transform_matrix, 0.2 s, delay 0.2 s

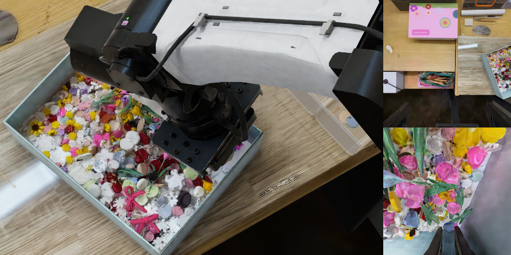R 258 -82 24, -20 -21 -96, 41 -90 11, 17. L 273 278 312, 46 2 -89, 2 -100 -1, 95. Camera 58 74 844, 27 -15 -95, -50 -87 0
right matrix: 0.888 0.413 -0.203 0.258 0.371 -0.904 -0.214 -0.082 -0.271 0.115 -0.956 0.024; gripper: 0.017
left matrix: 0.888 0.020 0.460 0.273 0.014 -1.000 0.016 0.278 0.460 -0.007 -0.888 0.312; gripper: 0.095

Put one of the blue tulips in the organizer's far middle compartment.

right matrix: 0.886 0.416 -0.205 0.257 0.373 -0.902 -0.217 -0.081 -0.275 0.116 -0.955 0.021; gripper: 0.016
left matrix: 0.888 0.020 0.460 0.273 0.015 -1.000 0.015 0.278 0.460 -0.007 -0.888 0.313
